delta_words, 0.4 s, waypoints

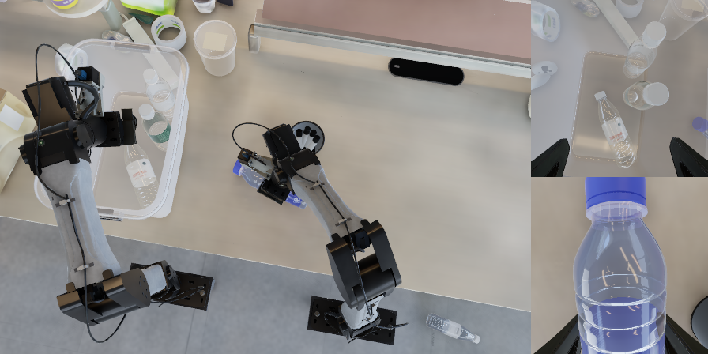R 20 1019 241, -23 97 9, 45 2 89, 66. L -318 799 313, 5 86 51, 100 -7 2, 92. Camera 1064, 0 97 24, 100 0 0

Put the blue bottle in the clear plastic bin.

R right 4 down 17 near 2 tipaway 1 cw 1 tipright 1 close 7 L right 0 tipaway 0 open 1
